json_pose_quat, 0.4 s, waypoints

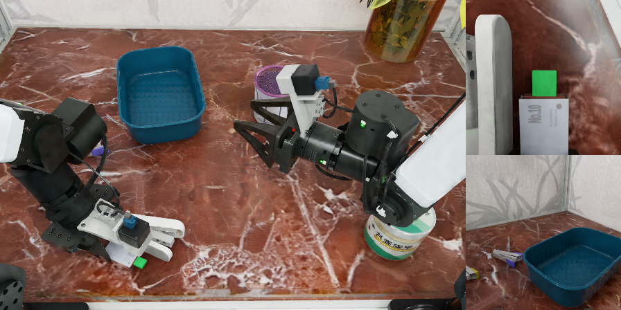R 262 -17 160, 51 86 -1, 86 -51 -1, 50. L 120 195 19, -13 -32 -94, -90 43 -2, 30. Camera -164 24 571, 65 -2 -76, -1 -100 2
{"right": {"position": [0.262, -0.017, 0.160], "rotation": [0.350, -0.621, -0.347, -0.609], "gripper": 0.050}, "left": {"position": [0.120, 0.195, 0.019], "rotation": [0.143, 0.526, -0.832, 0.101], "gripper": 0.030}}

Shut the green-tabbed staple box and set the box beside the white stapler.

{"right": {"position": [0.262, -0.016, 0.160]}, "left": {"position": [0.106, 0.196, 0.016], "rotation": [0.167, 0.527, -0.828, 0.095], "gripper": 0.045}}
